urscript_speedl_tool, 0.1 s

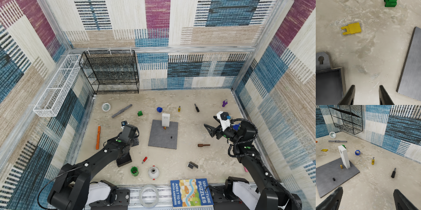R 274 710 437, -60 24 77, 79 0 62, 74. L -172 838 400, 1 82 57, 96 -16 21, 34. Camera 915, -2 79 62, 100 2 0

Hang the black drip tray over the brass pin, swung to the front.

speedl(in_tool([0.029, -0.052, -0.025, 0.25, 0.06, -0.02]), a=5) # right
rq_move(50) # right
speedl(in_tool([-0.065, -0.035, -0.050, 0.30, -0.07, -0.08]), a=5) # left
rq_move(162) # left
